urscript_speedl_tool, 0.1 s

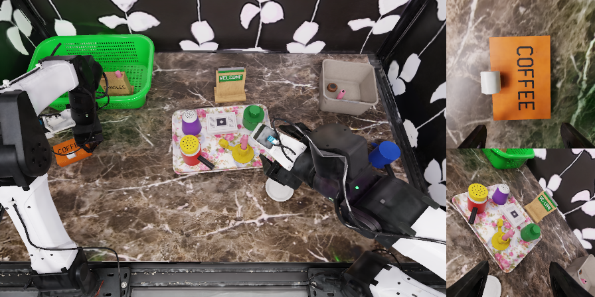R 112 500 265, -44 55 71, 56 -45 70, 65. L -382 675 376, -32 93 -17, -46 0 89, 76. Camera 719, 1 89 45, 100 -1 0

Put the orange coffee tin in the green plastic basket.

speedl(in_tool([0.000, 0.000, 0.000, 0.00, 0.00, 0.00]), a=5) # right
rq_move(74) # right
speedl(in_tool([0.000, 0.000, 0.000, -0.03, 0.00, 0.00]), a=5) # left
rq_move(45) # left
